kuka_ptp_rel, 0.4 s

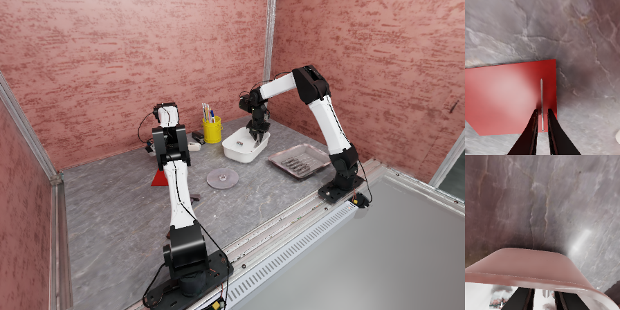R joints 7 128 99 -56 10 68, 445 -275 29, 10 -18 -98, -87 -50 0, 26. L joints -17 163 163 -89 -2 -69, 494 149 16, 0 3 -100, 78 -63 -2, 17. Camera -270 375 561, 69 -47 -55, -57 -82 0

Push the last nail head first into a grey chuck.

R: PTP_REL {A1 -0.05, A2 -0.07, A3 -0.03, A4 0.06, A5 -0.01, A6 -0.05}
R: GRIP(27.2)
L: GRIP(17.1)
